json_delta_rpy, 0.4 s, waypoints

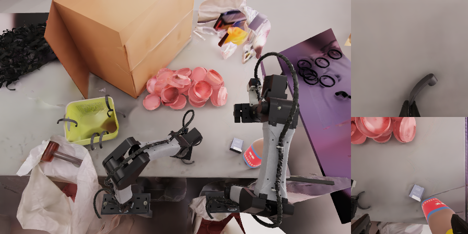R 271 -268 319, 48 2 -88, 3 -100 -1, 93. L 224 -17 17, 20 -1 -98, -23 -97 -4, 4. Camera -100 -12 974, 48 2 -88, -1 -100 -2

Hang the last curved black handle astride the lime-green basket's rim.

{"right": {"position": {"x": 0.0, "y": 0.0, "z": 0.2}}, "left": {"position": {"x": 0.8, "y": 0.6, "z": 3.1}, "rotation": {"roll": 0.1, "pitch": -0.1, "yaw": -0.3}, "grip": 0.01}}
